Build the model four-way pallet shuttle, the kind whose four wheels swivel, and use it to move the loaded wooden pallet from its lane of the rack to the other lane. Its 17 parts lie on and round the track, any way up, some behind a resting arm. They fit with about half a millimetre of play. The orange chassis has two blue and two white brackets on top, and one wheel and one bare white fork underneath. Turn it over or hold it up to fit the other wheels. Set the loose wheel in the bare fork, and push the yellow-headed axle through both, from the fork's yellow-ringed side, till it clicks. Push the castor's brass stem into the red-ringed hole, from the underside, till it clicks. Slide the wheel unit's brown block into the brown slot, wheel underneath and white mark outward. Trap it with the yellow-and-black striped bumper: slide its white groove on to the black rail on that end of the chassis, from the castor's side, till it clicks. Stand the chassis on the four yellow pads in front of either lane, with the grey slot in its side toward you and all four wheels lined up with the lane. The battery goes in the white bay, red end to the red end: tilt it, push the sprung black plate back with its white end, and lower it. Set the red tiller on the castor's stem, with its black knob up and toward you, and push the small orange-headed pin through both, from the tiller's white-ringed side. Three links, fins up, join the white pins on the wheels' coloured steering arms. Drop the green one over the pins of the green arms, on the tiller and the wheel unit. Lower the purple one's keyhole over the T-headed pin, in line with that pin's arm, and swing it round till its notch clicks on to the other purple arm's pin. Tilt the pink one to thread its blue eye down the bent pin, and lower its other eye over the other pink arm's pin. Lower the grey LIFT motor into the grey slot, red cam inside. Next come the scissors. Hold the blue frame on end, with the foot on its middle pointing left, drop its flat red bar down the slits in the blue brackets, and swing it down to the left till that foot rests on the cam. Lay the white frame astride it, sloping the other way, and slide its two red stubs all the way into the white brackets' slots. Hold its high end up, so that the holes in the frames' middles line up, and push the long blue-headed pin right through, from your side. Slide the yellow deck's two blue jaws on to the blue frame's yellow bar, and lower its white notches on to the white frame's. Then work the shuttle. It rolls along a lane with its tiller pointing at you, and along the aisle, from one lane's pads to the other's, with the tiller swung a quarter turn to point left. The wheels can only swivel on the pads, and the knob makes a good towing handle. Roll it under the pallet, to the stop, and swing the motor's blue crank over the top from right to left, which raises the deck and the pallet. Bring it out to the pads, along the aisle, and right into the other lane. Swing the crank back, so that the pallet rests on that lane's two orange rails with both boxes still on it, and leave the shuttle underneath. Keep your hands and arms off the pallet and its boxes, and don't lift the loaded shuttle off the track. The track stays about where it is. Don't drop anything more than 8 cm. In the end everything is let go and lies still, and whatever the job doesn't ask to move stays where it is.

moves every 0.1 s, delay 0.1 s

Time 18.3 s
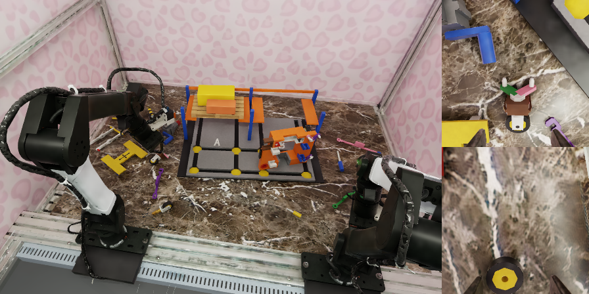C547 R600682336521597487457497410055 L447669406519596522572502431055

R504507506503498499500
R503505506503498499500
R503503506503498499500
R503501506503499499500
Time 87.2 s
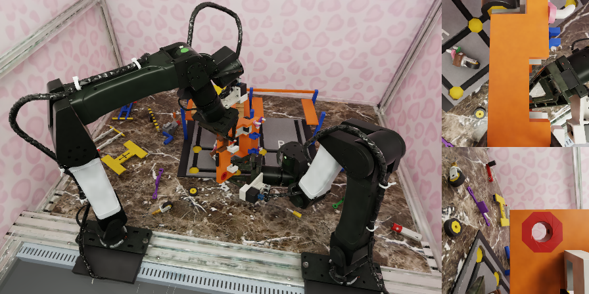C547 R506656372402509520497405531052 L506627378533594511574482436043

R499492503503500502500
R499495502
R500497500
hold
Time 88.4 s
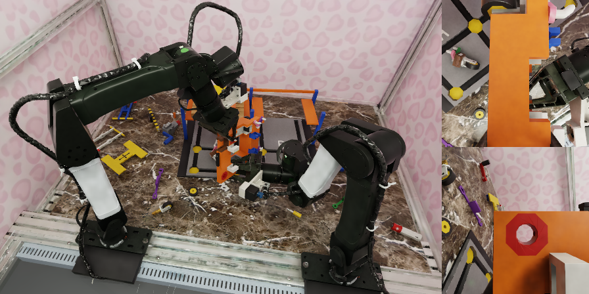C547 R505654373402507520499404528031 L506627378533594511574481436043

R500501500499500500470
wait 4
L500500500500499500514
L500500500500499500514
L500500500500500500513
R500496500 L497502499
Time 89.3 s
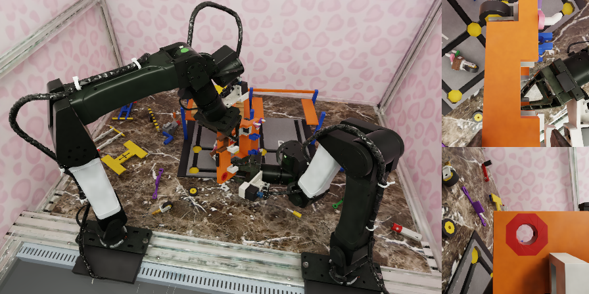C547 R505655373402508520499405532031 L507627379535593512574481436055

R500494500504500500490 L496502498
R500494500504500500490 L497502497
R500494500504500500490 L493493497
R500494500504500500490 L489483497
R500495500503500501490 L485473496
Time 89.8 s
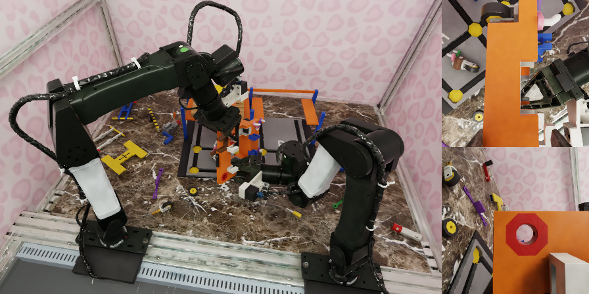C547 R505655373402508520498405531031 L507626378535593512574481436055

R500496500 L482469494
R500497500 L483483494498500504500
R500497500 L484498494497500506500
R500498500 L487510495496500508500
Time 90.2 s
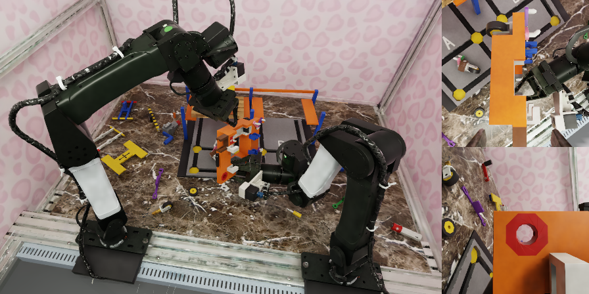C547 R505655373402508520498405530031 L505614378539591514573479436055

R500498500 L490511497497500507500
R500498500 L492509498498500505500
R500498500 L494508499498500504500
R500498500 L495508500498500504500
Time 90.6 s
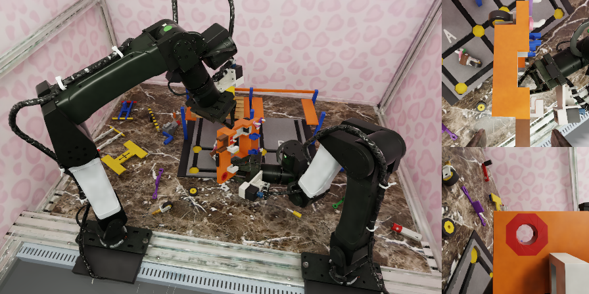C547 R505655373402508520498405530031 L504615377536592513574480436055

R500498500 L496507500499501504500
L498506500499501503500
L499505500
L500503500
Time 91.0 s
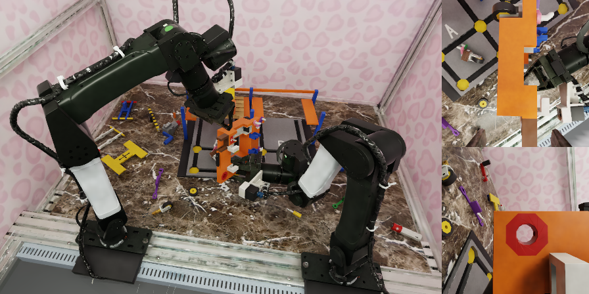C547 R505654373402507520499404529031 L502616377534593511574481436055

L500502500
hold
hold
hold
hold
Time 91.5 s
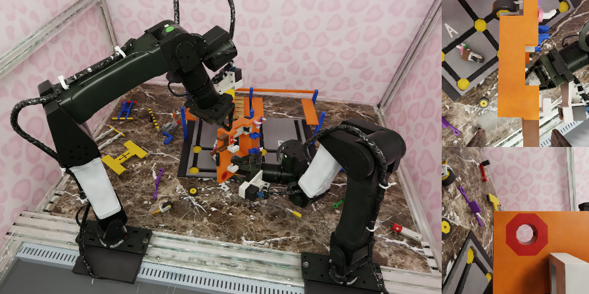C547 R505654373402507520499404529031 L502617377533594511574481436055

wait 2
L491497509501498500500
R500500500 L482494517502496500500
L472491524503493500500
L466487524503493500500
L467485519504495499500
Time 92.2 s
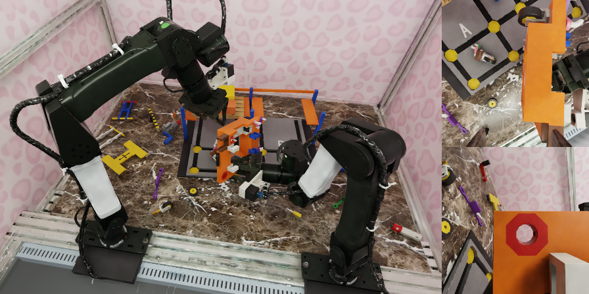C547 R505654373402507520499404529031 L497617383531594513579483441055

L470497512506502498500
L474510505508508497500
L484511500507509497500
L495515500508512495500
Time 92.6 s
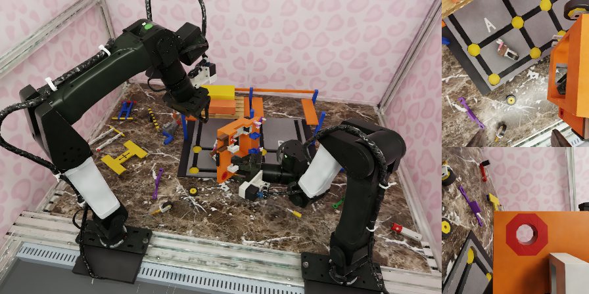C547 R505654373402507520499404529031 L485621387527595516580487442055

L503519501510514493500
L502520500509513493500
R499491501 L504520499510513492500
R499481502 L506519499511514491500
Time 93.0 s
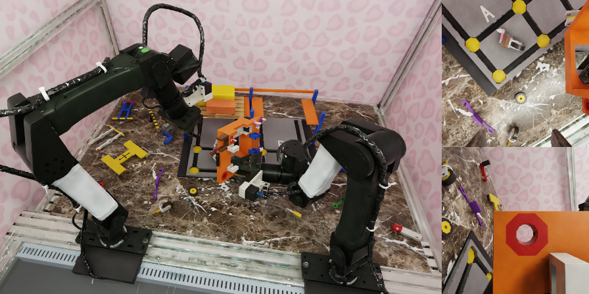C547 R505654373402507520499404529031 L482632385528595515573489433055

R498474503 L505522497510514492500
R498466504 L505523496510514492500
R497465504498500500490 L505523496511514491500
R498464504496500500490 L505524495510514491500
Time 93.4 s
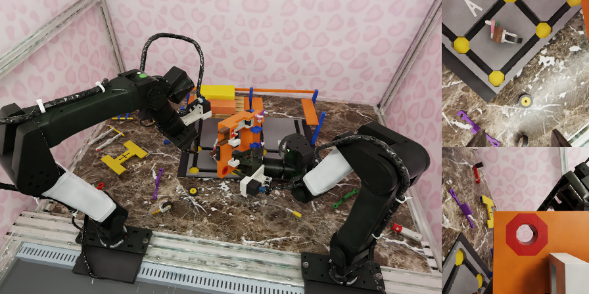C547 R506646373402506521500404528031 L480644381531594515564491423055

R499474505490500499490 L504523494511514491500
R499485508485501499490 L505523494511514491500
R500495509481501499490 L504523493510513492500
R500498509478502499490 L504522493510513492500
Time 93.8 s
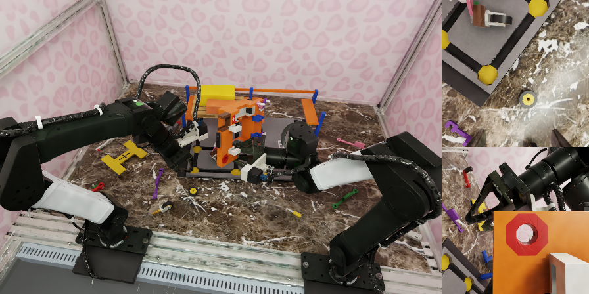C547 R505637373402507521500406535031 L477657376535593515553494416055

R501495509477502500490 L504522493510513491500
R500490508483501501490 L505514495509510491500
R500489509482502502490 L506510497509509492500
R500491510480502502490 L507507499509508492500
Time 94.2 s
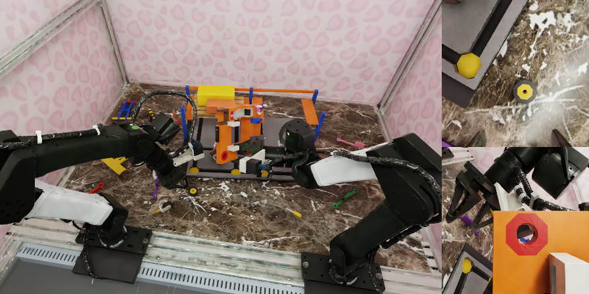C547 R505639374403514520500417555031 L473668371537591515544497410055

R501491510477502502490 L506508497507508492500
R501490511476503502490 L506507497506507493500
R501489509475503503490 L509499501505505493500
R501489508475503503490 L510494504505503493500
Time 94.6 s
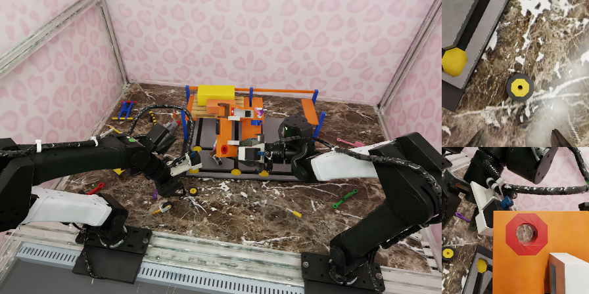C547 R506640376404519520502432574031 L472674368540590516538500408055

R501489507475503503490 L511490505504502493500
R502488507475503503490 L509491504503502494500
R502487506475503503490 L508492503502502495500
R502487506475503503490 L508492502502501495500
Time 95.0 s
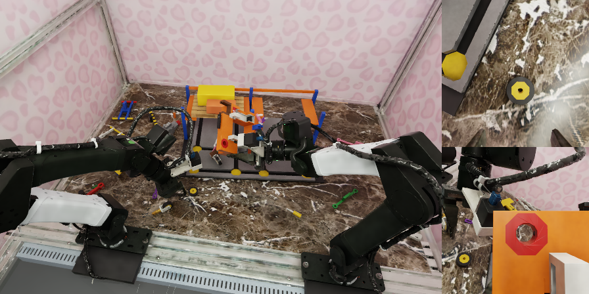C547 R506641378405524520507455589031 L473674369541589517537501407055

R502486505475503504490 L507493502502501495500
R502486504475503504490 L505494502502500497500
R502486503475503504490 L503497501
R502486503475503504490
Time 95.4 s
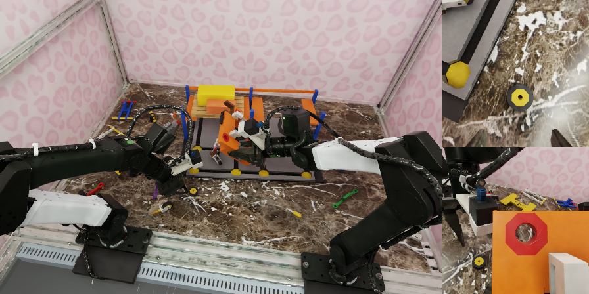C547 R507642379406528519513481597031 L474672369545587519536501407055

R502485503475503504490
R502485502475503504490
R502485502475503504490
R502485501475504503490
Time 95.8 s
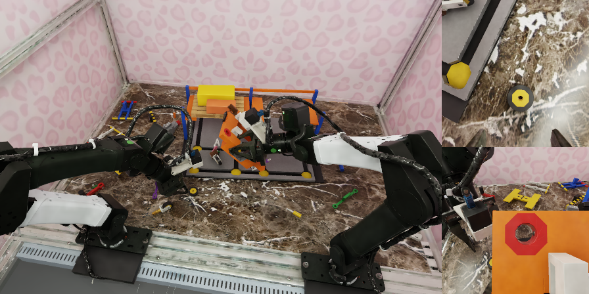C547 R508641380407532517520507598031 L474672369545587519536501407055

R502485500474504503490
R503486499474504503490
R503486499474504504490
R504486498474505504490
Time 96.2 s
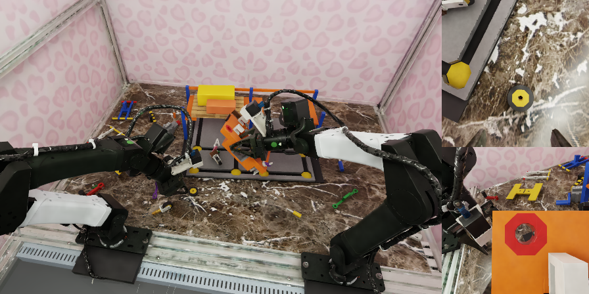C547 R509640381408536515527532591031 L474672369545587519536501407055

R503485498473505504490
R503484497473505504490
R502484497481502504490
R501486497488500504490
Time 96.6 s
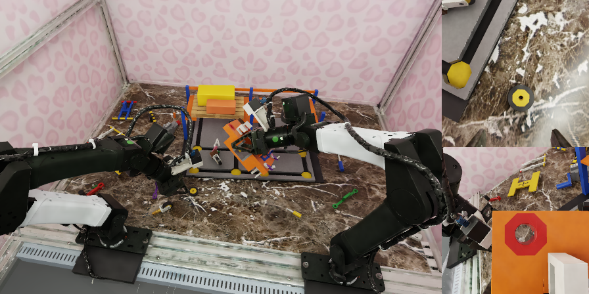C547 R511640381409539514534553577031 L474672369545587519537501407055

R499488496494498503490
R499487497497497503490
R498486498499497504490
R498485499500497504490
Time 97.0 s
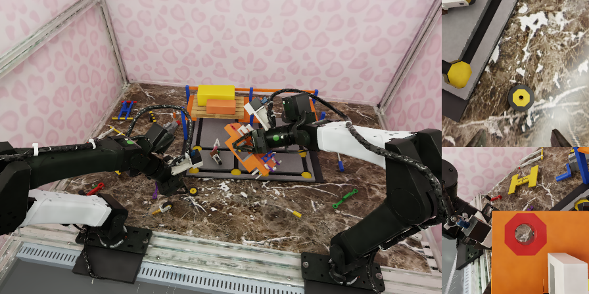C547 R511640380409540513536559572031 L474672369545587519537502407055

R498487499501497503490
R499491499501497502490
R500496498
hold
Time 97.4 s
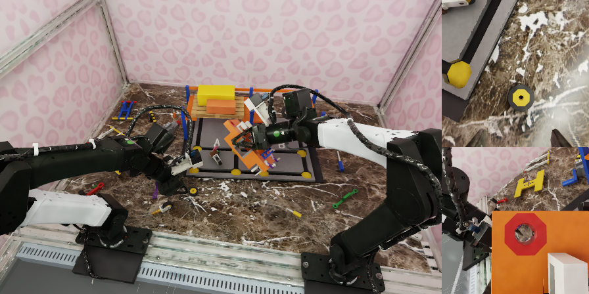C547 R511636380408537511532560573031 L474672369545587519537501407055

R500502499
hold
hold
R502500500493503500490
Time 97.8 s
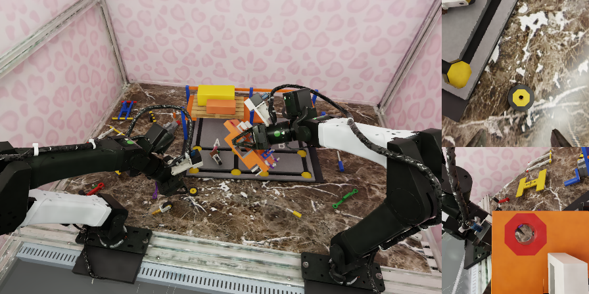C547 R511636380407537510532560573031 L474672369545587519537501407055

R503499500485505500490
R504497499478507500490
R504495499474509500490
R505496497472509500490
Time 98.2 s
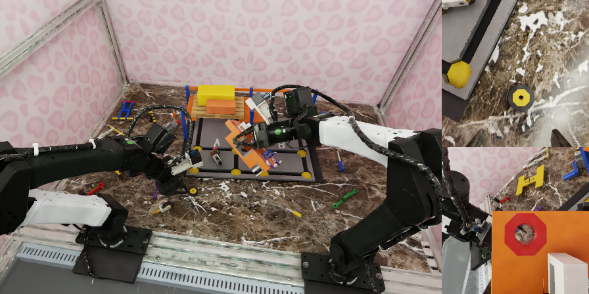C547 R511635380408538509534568565031 L474672369545587519537501407055

R505499496470509500490
R506499495469510500490
R505499494468510500490
R505499493468510500490
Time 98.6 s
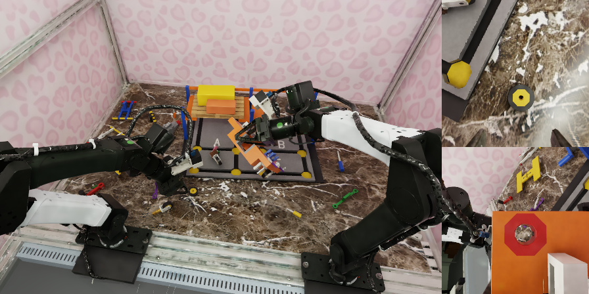C547 R513633380409540508539581544031 L474672369545587519537501407055

R505498493467510500490
R505498493467510500490
R505498492467510499490
R505500491466510499490
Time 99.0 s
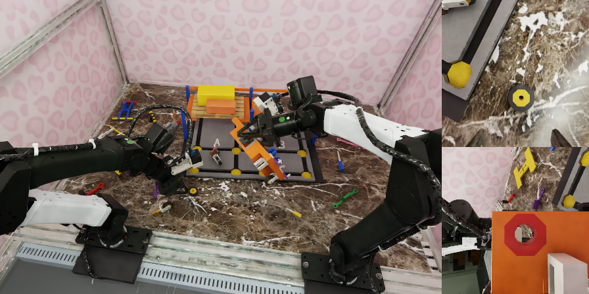C547 R514631379409542506542589519031 L474672370545587519537502407055

R506501490466510499490
R506502489465510499490
R506502489464511499490
R505501488464511499490
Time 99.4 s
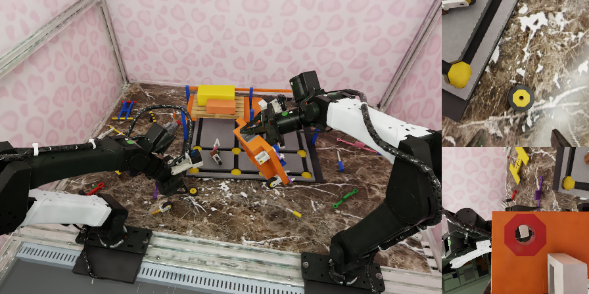C547 R516628378410544505543590493031 L474672370545587519537502407055

R505501488464511499490
R505501488463511499490
R505500487463511499490
R505501487462511499490
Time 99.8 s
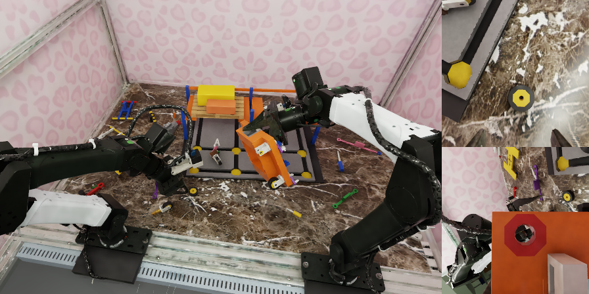C547 R518625376411545503542585468031 L474672370545587519537502407055

R505501486462511499490
R505502485461511499490
R505502485461511499490
R505501484460511499490
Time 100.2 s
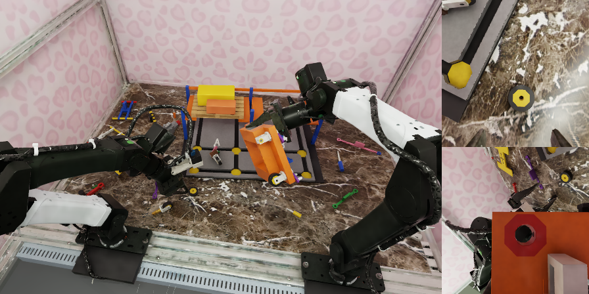C547 R519622375411546501538574445031 L474672370545587519537502407055

R505501484460512498490
R504502484459512498490
R504503485459512498490
R503509490459511498490
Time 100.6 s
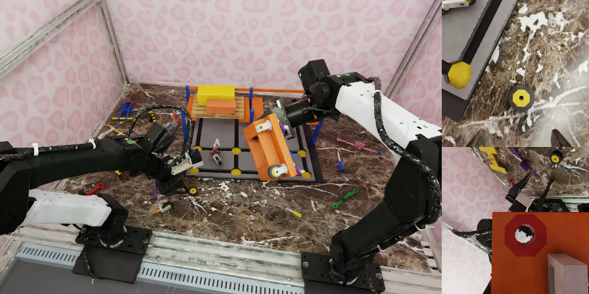C547 R521620373412548499532557425031 L474672370545587519537502407055

R502515494458511498490
R499528501461509498490
R497538506463508497490
R496536506469506498490
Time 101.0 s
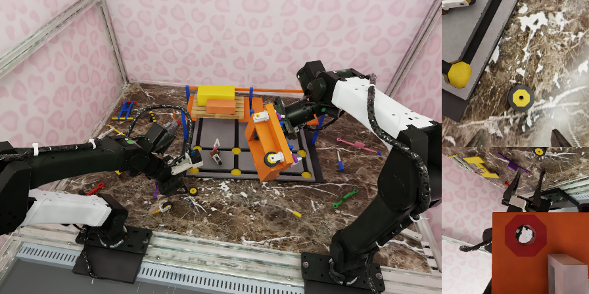C547 R521623375413549494526535410031 L474672370545587519537502407055

R495538508474505498490
R496535508479504499490
R496535507481503499490
R497530502482502500490
